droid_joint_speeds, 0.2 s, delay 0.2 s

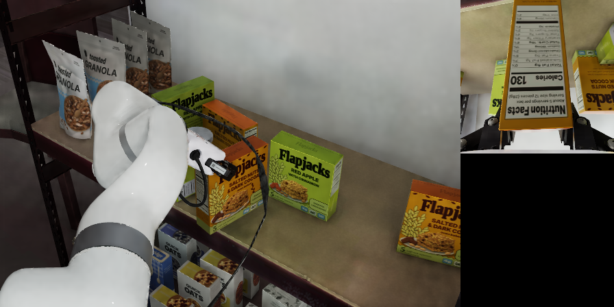R joints 39 -29 -65 -36 68 -123, 415 170 173, 69 -15 -71, 21 98 1, 40. Camera -213 -326 744, 66 50 -56, 60 -80 0

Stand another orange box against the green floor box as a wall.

[0.06, 0.17, -0.11, -0.04, -0.01, 0.08, 1.00]
